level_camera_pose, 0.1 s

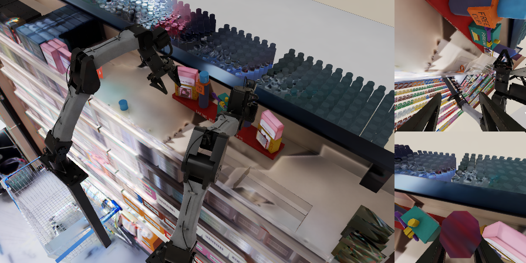R 198 848 871, 40 47 79, 89 -2 -45, 41. L -99 808 929, 54 75 -38, 80 -59 -2, 66. Camera 1023, 0 75 66, 100 0 0
R549712468540547579589498455041 L475702482554575462580441498066

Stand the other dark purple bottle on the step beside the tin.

R550720469540550577589499455000 L475702482554575463581441498066
